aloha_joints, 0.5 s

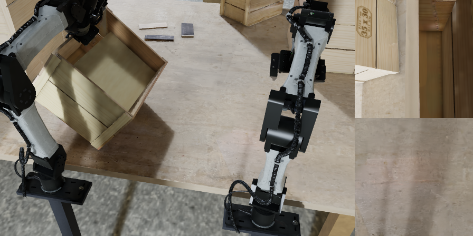R joints -12 77 97 -83 -6 -10, 276 -348 316, 47 1 -88, 0 -100 -1, 94. L joints -14 81 94 -60 -35 21, 360 319 353, 69 42 -59, -8 -77 -64, 8. Camera -586 -181 855, 75 14 -64, 19 -98 0
[-0.250, 1.407, 1.644, -1.047, -0.612, 0.370, 0.08, -0.209, 1.336, 1.699, -1.456, -0.113, -0.180, 1.00]

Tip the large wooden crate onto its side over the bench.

[-0.559, 1.563, 1.740, -1.222, -0.909, 0.225, 0.00, -0.209, 1.336, 1.699, -1.456, -0.113, -0.180, 1.00]
